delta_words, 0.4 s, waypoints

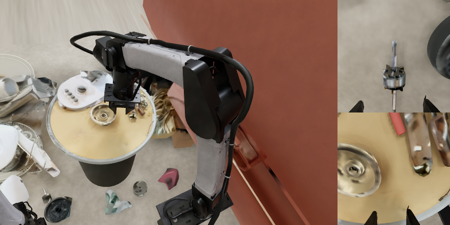R -36 552 373, -2 100 -3, 99 2 11, 28. L -327 1035 58, -16 99 4, 80 11 60, 62. Camera 1136, 18 80 57, 98 -22 0

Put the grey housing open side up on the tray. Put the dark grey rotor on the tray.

R right 58 down 4 near 17 ccw 13 tipleft 6 open 1 L left 3 up 32 away 56 ccw 1 open 2
